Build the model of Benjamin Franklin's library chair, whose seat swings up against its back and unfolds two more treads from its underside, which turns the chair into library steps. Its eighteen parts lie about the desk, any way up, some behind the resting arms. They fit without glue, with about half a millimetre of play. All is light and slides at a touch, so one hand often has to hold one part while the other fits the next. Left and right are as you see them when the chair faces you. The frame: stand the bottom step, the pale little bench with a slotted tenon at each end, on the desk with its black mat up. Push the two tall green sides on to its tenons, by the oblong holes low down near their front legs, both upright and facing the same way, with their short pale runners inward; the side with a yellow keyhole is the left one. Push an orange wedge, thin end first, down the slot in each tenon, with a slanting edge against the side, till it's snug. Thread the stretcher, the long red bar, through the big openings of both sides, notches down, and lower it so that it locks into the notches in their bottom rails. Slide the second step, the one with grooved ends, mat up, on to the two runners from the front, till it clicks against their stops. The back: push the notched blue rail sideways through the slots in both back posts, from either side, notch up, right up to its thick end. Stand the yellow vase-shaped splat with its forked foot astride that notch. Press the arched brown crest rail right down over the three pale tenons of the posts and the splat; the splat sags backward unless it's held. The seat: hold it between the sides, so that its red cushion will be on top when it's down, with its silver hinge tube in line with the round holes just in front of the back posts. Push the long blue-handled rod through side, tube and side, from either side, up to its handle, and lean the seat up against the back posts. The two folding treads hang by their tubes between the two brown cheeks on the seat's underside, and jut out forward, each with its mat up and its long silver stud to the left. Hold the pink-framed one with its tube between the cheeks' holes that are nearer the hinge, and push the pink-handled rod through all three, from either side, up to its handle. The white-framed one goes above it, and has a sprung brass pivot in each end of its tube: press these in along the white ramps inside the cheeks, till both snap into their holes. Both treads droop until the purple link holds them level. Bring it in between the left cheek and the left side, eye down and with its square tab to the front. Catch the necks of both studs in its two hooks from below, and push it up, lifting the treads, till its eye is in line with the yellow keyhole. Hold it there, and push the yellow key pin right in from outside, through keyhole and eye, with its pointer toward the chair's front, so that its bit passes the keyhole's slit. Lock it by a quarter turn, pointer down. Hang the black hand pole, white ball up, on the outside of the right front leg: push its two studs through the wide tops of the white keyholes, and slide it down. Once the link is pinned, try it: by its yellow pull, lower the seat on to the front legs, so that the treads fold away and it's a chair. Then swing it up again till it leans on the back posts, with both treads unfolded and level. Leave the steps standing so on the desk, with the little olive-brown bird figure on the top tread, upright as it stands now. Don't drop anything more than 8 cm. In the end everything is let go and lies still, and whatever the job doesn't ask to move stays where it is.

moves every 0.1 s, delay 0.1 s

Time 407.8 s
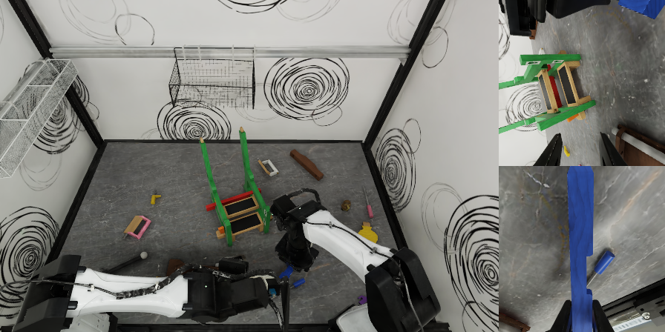C550 R534706327501599488581493442017 L502691323523564573492576436037

R500495494 L551506460527507501500
R500495494 L540506462525505500500
R500495494 L534505465524504499500
R500496495 L524506483519502498500
R501498497 L517507499515500498500
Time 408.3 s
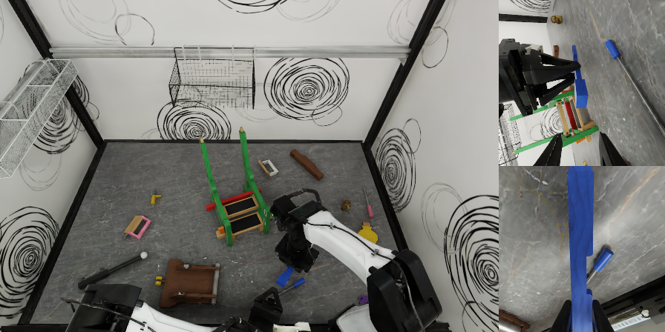C550 R534705327500599488581493442017 L521695304534545583482589459037

L510506513511498499500
L506509516508497500500
L501511512507497502500
L498513507506497503500
L496514504505498503500
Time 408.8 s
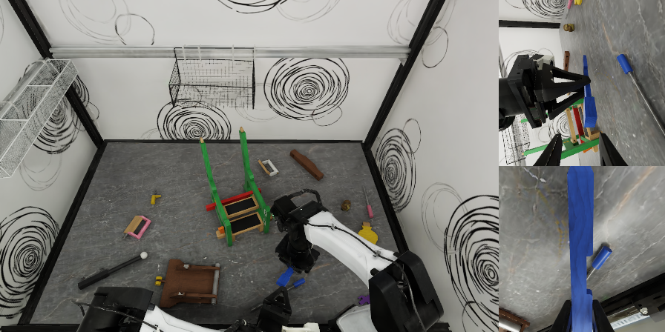C550 R534705326500599488581493441017 L526694307536538585486593465037

L495514503505498503500
L494514503505498503500
L494514503504498504500
L494514503504497504500
L494513503504497504500
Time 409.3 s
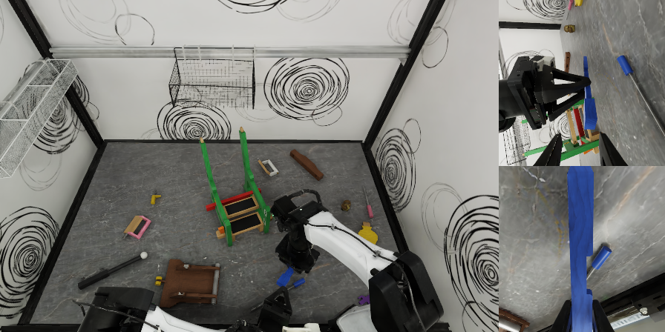C550 R534705326500599488581493441017 L527694307537537585486593466037

L494513503504497504500
L494513503504497503500
L494513503504497503500
L494513503504497503500
L494513503504497503500
L494513503504497503500
L494513503504497503500
L495512502504498503500
L496508502502498502500
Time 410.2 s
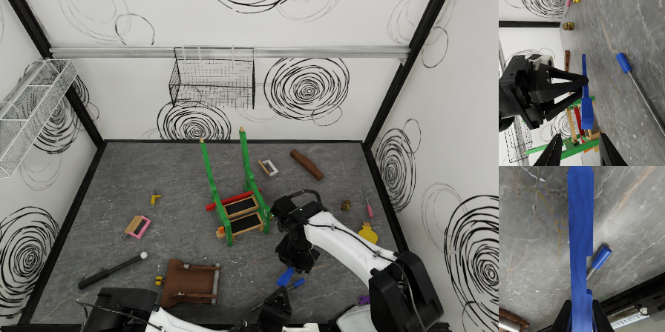C550 R534705326500599488581493441017 L526696307535536586484593467037

L497503501
hold
hold
hold
L500501502
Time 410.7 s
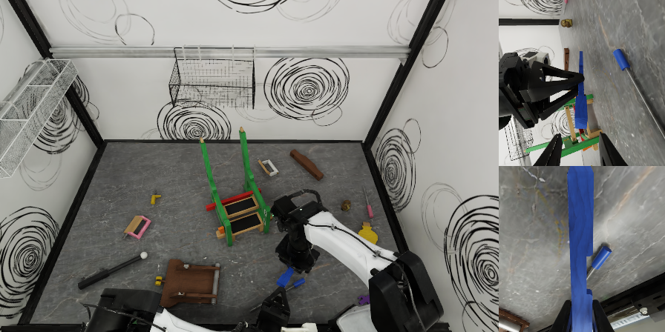C550 R534705326500599488581493441017 L525697307534536587484593468037

L500502504
L502503508
L502504511
L503506512
L504508511500502500500
L506508509
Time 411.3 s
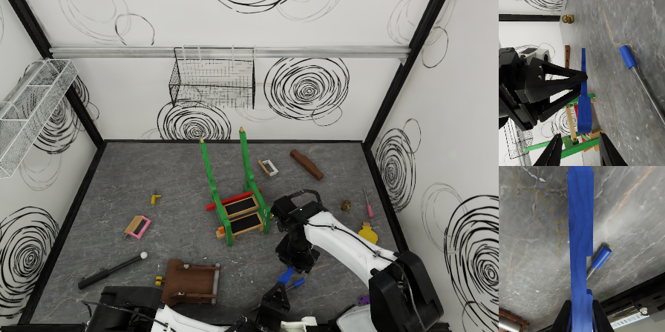C550 R534705326500599488581493441017 L525697311532535588485594469037

L507507508
L509505505499503500500
L509506504498503500500
L508507504498503501500
L507507503498503501500
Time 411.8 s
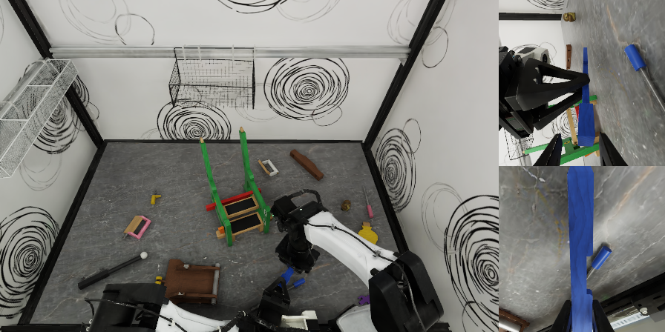C550 R534705326500599488581493441017 L526699314532533589485594470037

L507506503498503501500
L507505502498503500500
L506505501498503500500
L505505500498503500500
L505505499498503500500
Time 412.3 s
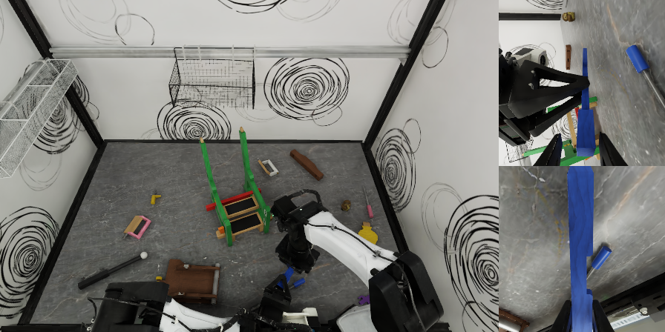C550 R534705326500599488581493441017 L527699316532533589485594470037

L504505499498503501500
L504505499498503501500
L504506499498503501500
L504506499498503501500
L503506499498502500500
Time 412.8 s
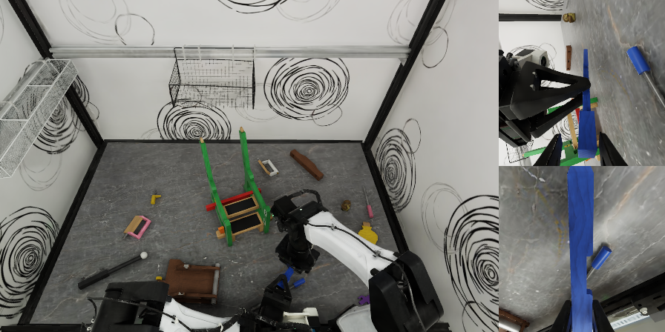C550 R534705326500599488581493441017 L527699316532533589485594470037

L503506498498502501500
L503506499498502501500
L503505499498502500500
L503504499498502500500
L503504499498502500500
L503504499498502500500
L503504499498502500500
L503504498498502500500
L503504499
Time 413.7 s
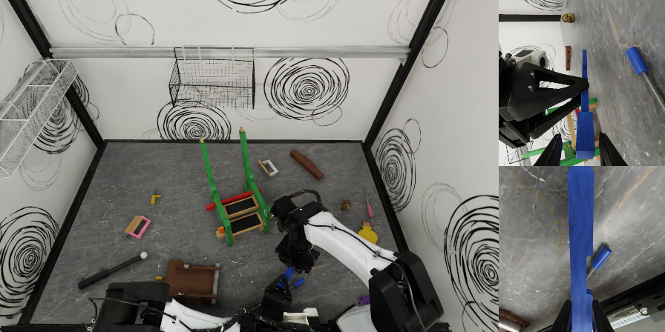C550 R534705326500599488581493441017 L527699316533534588485594470037

L502503499
L502503499
L502503499
L501503499
L501502499
L501502500
L501502500
L502502499
L501502499
L501502499
L501502499
L501502499
L501502499
L501502500
hold
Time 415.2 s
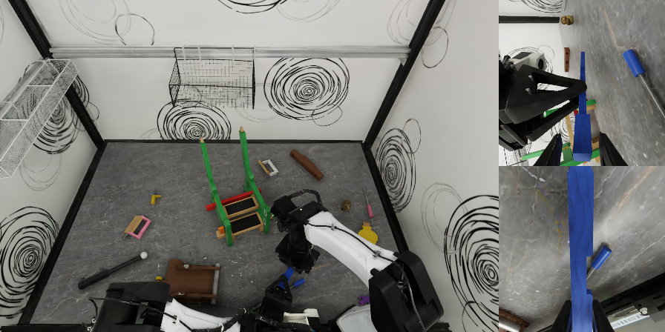C550 R534705326500599488581493441017 L528700316533534588485594469037

hold
hold
hold
L500501500500500501462
L500501500500500501462
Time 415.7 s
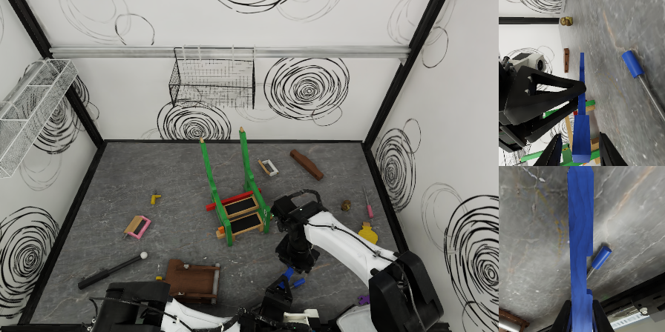C550 R534705326500599488581493441017 L528700316534535587485594469027

L500500500500500500483
L500500500500500500487
L500500500500500500487
L500500500500500500487
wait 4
R499500500500500500514
R499500500500499500513
R500500500500500500512
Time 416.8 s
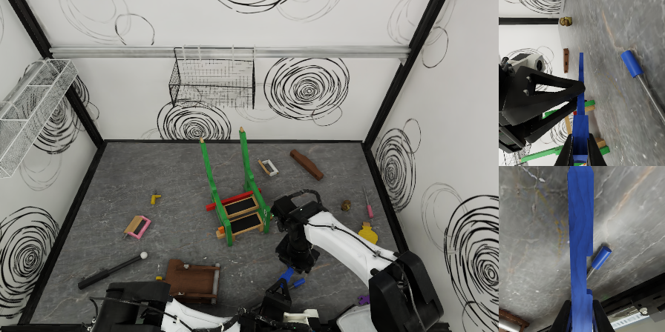C550 R534705326500599488581493441024 L528700316534535587484594469013

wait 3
R500495501
R500491501
R500485502
R498479504
R498478504
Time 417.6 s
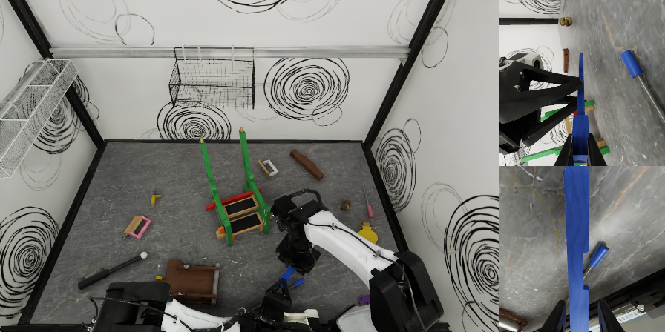C550 R534703326501599487581491441030 L528701316534535587484594469013

R499478503
R501482501
R501484501
R503488504501496504500
R504490507501493507500
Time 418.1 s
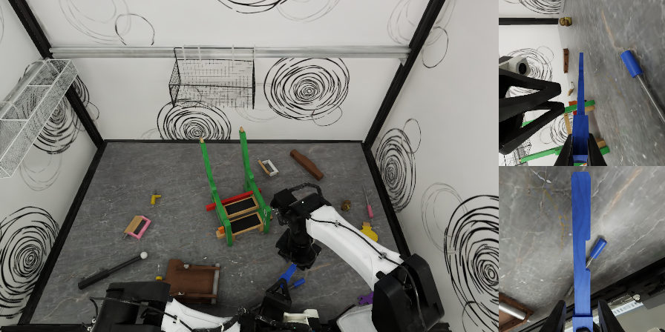C550 R534698326501599487581492442030 L528701316534535587484594469013

R508489512503487513500
R509488515504483516500
R511485519508477521500
R511483521512472524500
R513481524518468524500
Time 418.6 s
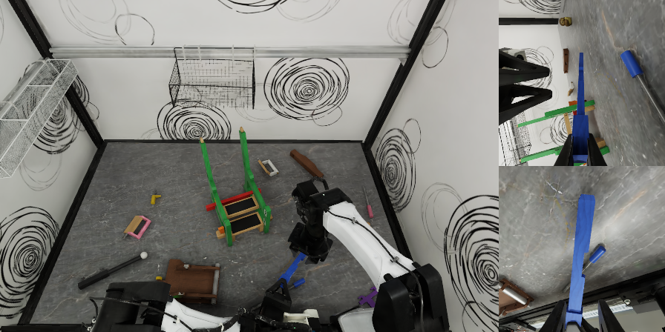C550 R540695330487598488587506451030 L528701316534535587484594469013

R513479525523466524500
R515477527529465522500 L501493510497500500490
R517475528534466520500 L502487519493501500490
R520473528539466516500 L502475535488502499490
R521470527543467513500 L504460543485504497490
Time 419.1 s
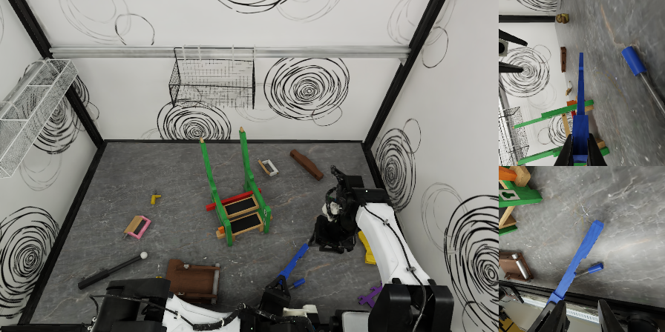C550 R550689336464593503592536483030 L527702320532539587482592465013

R524468526547468507500 L502437549482507493490
R527467525550469503500 L499424550481510490490
R528466523550471498500 L490423548480513490490
R528467520549473494500 L483428544480515490490
R525468517546476490500 L475444538478515491490
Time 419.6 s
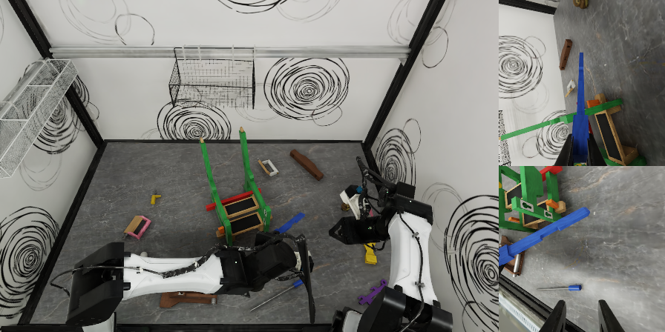C550 R564681342453582534588539528030 L523682345536553577490584447013

R523468515543479488500 L470455534476515491490
R519471513538483488500 L465466527473514490490
R516474511533486489500 L463469523472512488490
R512477510527489491500 L460469514471511484490
R509480508522491492500 L459466507471510481490
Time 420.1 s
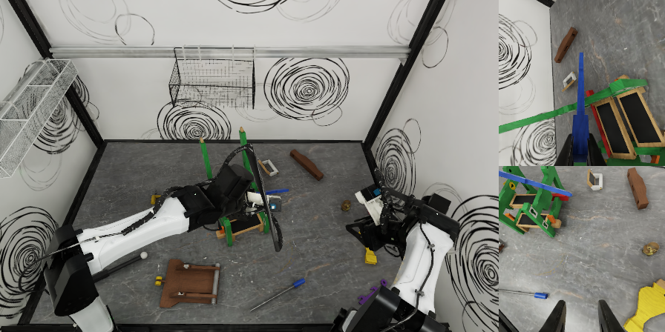C550 R573675344454570555584512553030 L506670368545568558497566425013

R505484508516493495500 L475471494479510484490
R502487507512495497500 L493474483487510488490
R501488507509497498500 L508478475494510492490
R501489507508498499500 L512477477497509493490
R502489506507499500500 L509475483500506493490
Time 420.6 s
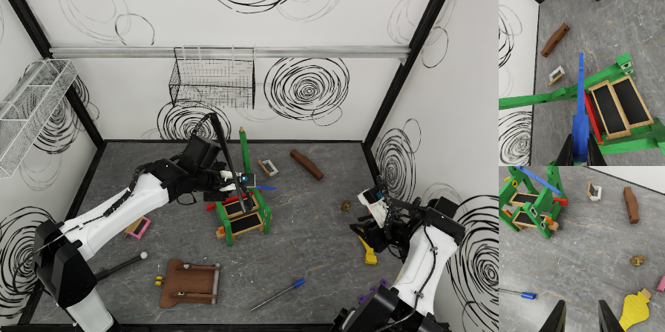C550 R575673344455566560581502559030 L495669372554574541501548412013

R501489506507499500500 L507474487501505494490
R501489506507499500500 L507474489502504494490
R501489506507499500500 L506474489502504494490
R501489506507499500500 L506474490502504494490
R501489506507499500500 L506474490502504494490
R501489506506499500500 L506474490502504494490
R501490506506499500500 L506474490502504494490
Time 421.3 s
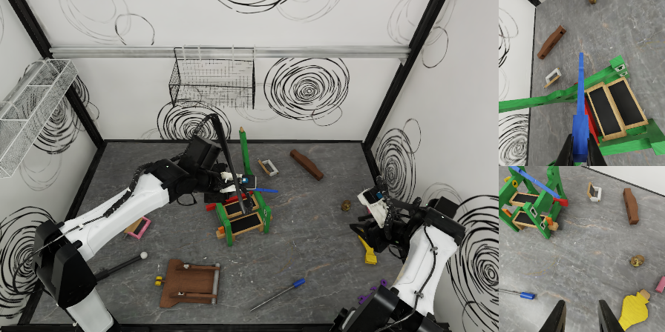C550 R575673344454566560580501560030 L496669371554574539500547412013

R502490505506499500500 L506474490502504494490
R502491505505500500500 L505476491502503494490
R502492505505500500500 L504482493502502496490
R501492505505500500500 L502492496
R501492505504500500500 L501500498
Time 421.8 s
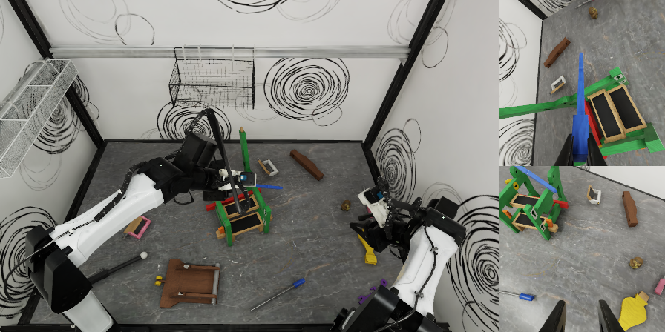C550 R575672344454565561580501560030 L497662369559570539500549413013

R501492504504500500500 L500503499
R501493504504500500500 L500503500
R501493504504500500500 L500503499
R501493504504500500500 L500503500
R501493504503500500500 L500503499
R501493504503500500500 L500503499
R501494503503500500500 L500503499
R501494503 L500503499
R498494511500499498500 L484500505492499495490
R495495519496498496500 L469498511485499491490
R489493535493499492500 L455498513480498487490
R485496546489502489500 L450498513478497484490
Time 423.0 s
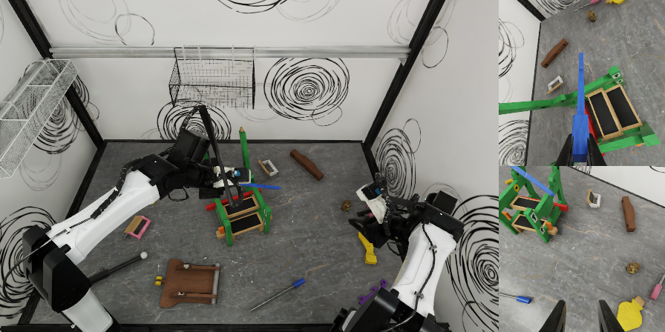C550 R573670348454565560578498562030 L492662371562570535503542410013

R477494558491507487510 L453503502476499482490
R474491566494513486510 L455505495475500481490
R467495569499518488506 L453513488473500481490
R464500571504521491500 L451521482472501482490
R461513565508523496500 L452526475470501483490
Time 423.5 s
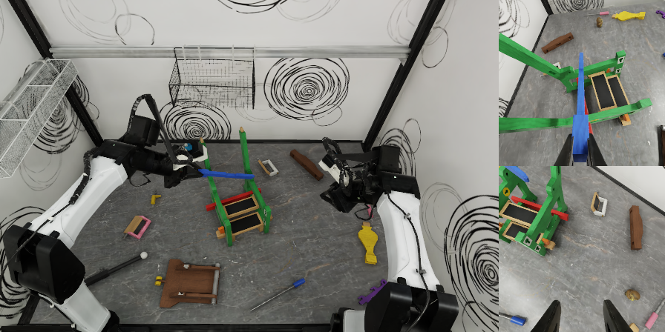C550 R556668367462576553575492566040 L469661377574563524518516403013

R459519563512523499500 L453526471470501482490
R458522553514522503500 L454524470470498479490
R457522547514520505500 L454524469469496476490
R460514539515518507500 L454521474473492474490
R462508533516517508500 L454516479477490472490
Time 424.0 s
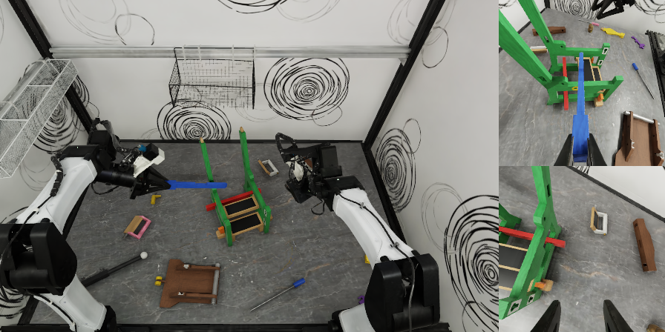C550 R534679381471573561583488554040 L446667370584552514527482405013

R466503526516515509500 L458519488484490476490
R467502522515514510500 L462524496490490479490
R471501518514513510500 L470529502496492484490
R474500515513512510500 L474531505499494488490
R477499512512511510500 L480530509502496490490
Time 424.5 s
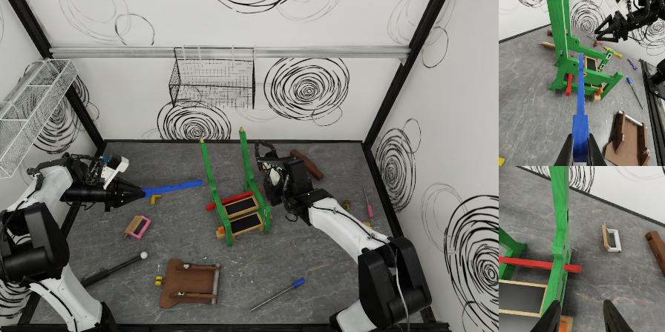C550 R519685385471564571589491545040 L428675369591535522535465413013

R479498511511510510500 L484530513504496492490
R481498510510509510500 L493525514504498493490
R482499510509508509500 L499521514503498493490
R485501515508508507500 L504515511501499493490
R488502519507507506500 L508513508499499493490
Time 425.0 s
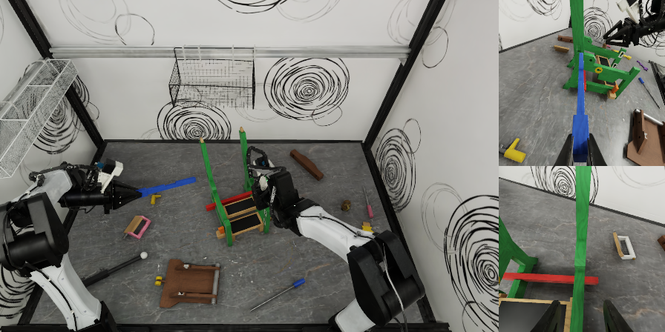C550 R510687385469556577591496540040 L423683375591530528537472411013

R492503521506506504500 L510511504496499493490
R494500522506505504500 L511511501494499493490
R495493519507505503500 L510508500494499494490
R496487517507505504500 L509506500495499494490
R497484514507505504500 L508503499496499495490
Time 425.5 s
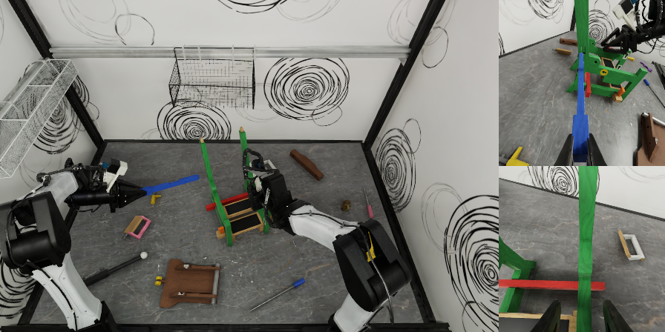C550 R508692387470557577592497538040 L425685378591528529537472411013

R498485514507505503500 L508501498496500495490
R499487513507504503500 L506500497496500495490
R499487512507504503500 L505499496496500495490
R498488512506504503500 L504499495497500495490
R498489511506504502500 L503499495497500496490
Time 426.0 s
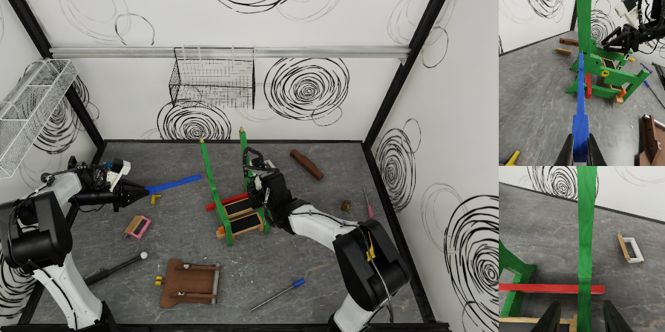C550 R507691388469555578592498538040 L427686379592528529536471411013

R498490511506504502500 L503499495497500496490
R499489511506504502500 L503499495497500496490
R499489511506504502500 L503499495497500496490
R499490511506504502500 L503499495497500496490
R499489511506504502500 L503499495497500496490
R499490511506504502500 L503500495497500496490
R499490511506504502500 L503501495497500497490
R499490511506504502500 L502501496497500498490
R499490511505504502500 L502500497
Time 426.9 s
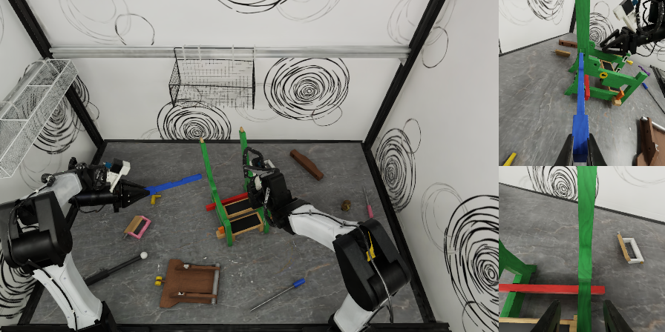C550 R507691388469555578592498538040 L427686378592526529536470412013

R499490511505504502500 L502500497
R499491510505504502500 L501500497
R499492509505503502500 L501500497
R499492508504503502500 L501500498
R499493507504503502500 L501500498
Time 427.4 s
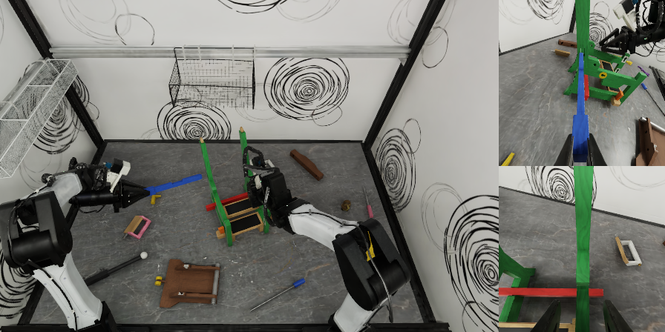C550 R507690389470554579593497537040 L427686378592526528536469412013

R499494507503503502500 L501500498
R499494507503503502500 L501500498
R499494507503503502500 L501500498
R499494507503503501500 L501500498
R499494507503502501500 L501500498
R499494506503502501500 L501500498
R498495505503502501500
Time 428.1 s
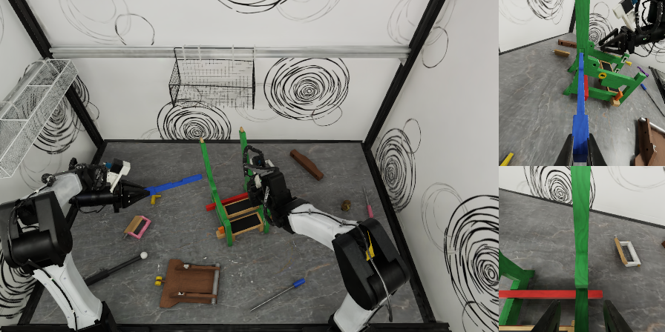C550 R507690390471553579593498536040 L427686378592526528536468412013

R498495505503502501500
R498495505503502501500
R498495505503501501500
R498495504503501501500
R498495504503501502500
R498496504
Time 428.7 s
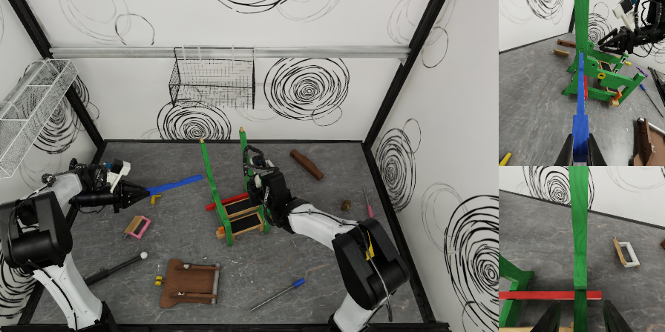C550 R508690390471553580593497535040 L427685377593526528536468412013

R498496504
R498497503
R498498503
R498498503
R498498503
R498498503
R497500505
R497501507
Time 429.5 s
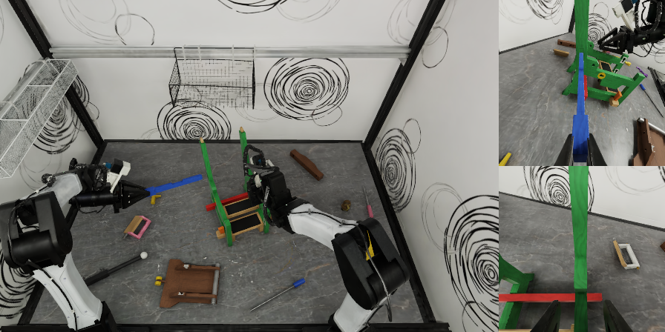C550 R507689391471552581594498535040 L427685377593526528536468412013

R495503510
R494503512
R494501513
R495501512
R497499510
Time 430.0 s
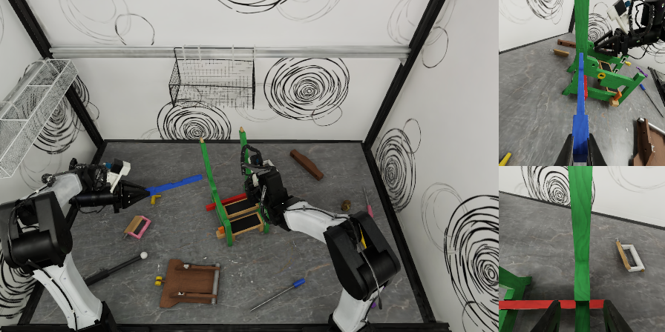C550 R506692394471552580594498535040 L427685377593526528536468412013

R497498510
R497499510
R497498509
R498500508
R499499507
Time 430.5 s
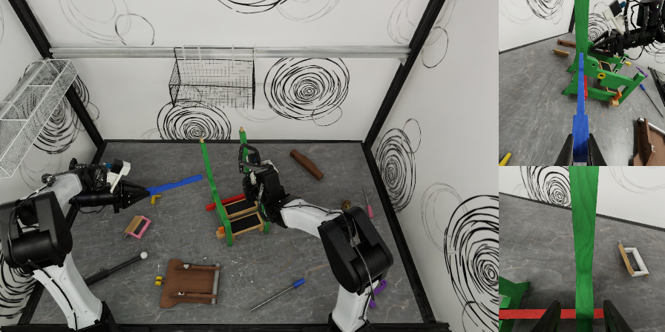C550 R504694396471552581594498535040 L427685377593526528536468412013

R499498506
R499497505
R499496504
R499496503
R499497503
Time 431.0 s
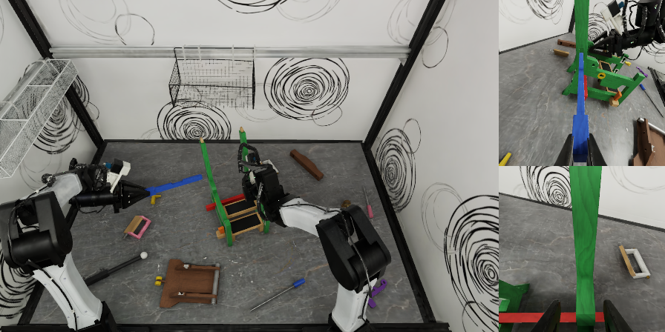C550 R504694397471551581594498535040 L427685377593526528536468412013

R499498502
R499498502
R500498503
R500498503
R500498503
R499498502
R499498502
R499498502
R500498502
R500498502
R500498502
R499498502
R499498502
R500498501
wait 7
R500500500500500499470
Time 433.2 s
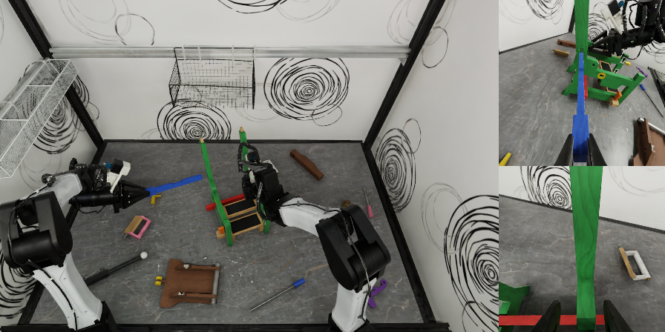C550 R503693398471550581594498535040 L427685377593526528536468412013

R500500500500500499470
R500500500500500499483
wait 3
R499500500499499500505
hold
hold
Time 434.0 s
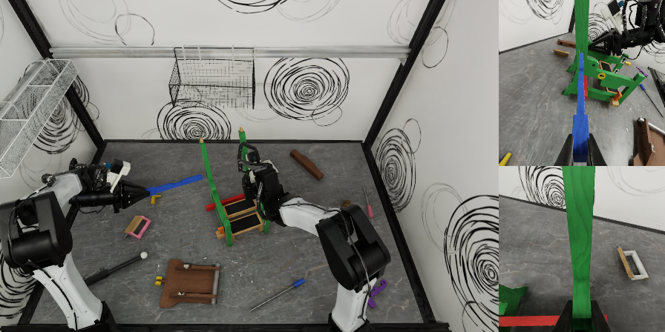C550 R504693398472550582594497534014 L427685377593526528536468412013

hold
hold
L502501501
L504502502
L504501502
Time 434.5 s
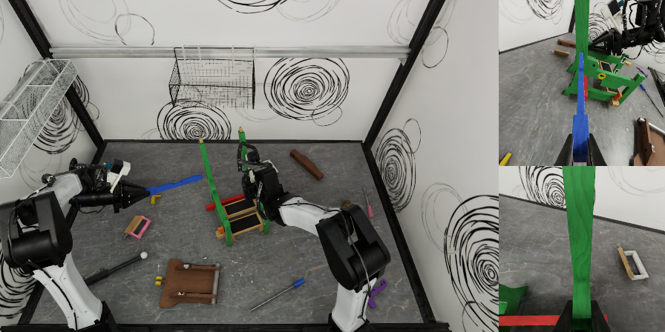C550 R504693398471551581594497535014 L428686378593526528536467412013

L503500501
L500498501
L500499501
hold
hold
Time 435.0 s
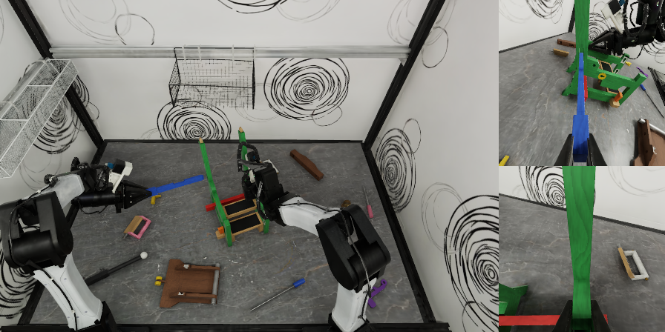C550 R504693398471551581594497535014 L429686378593526528535467412013

hold
hold
L502499500
L503498501500501499490
L503498501
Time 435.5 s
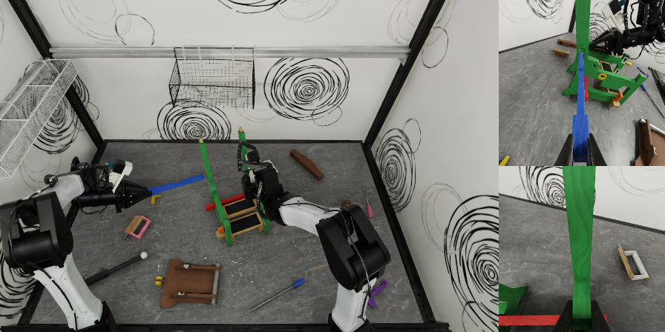C550 R504693398471551581594497535014 L429686378593526528535467412013

L501499502
L500499502
L499499502
L499499502
L499499502
L499499502
L499499502
L499499502
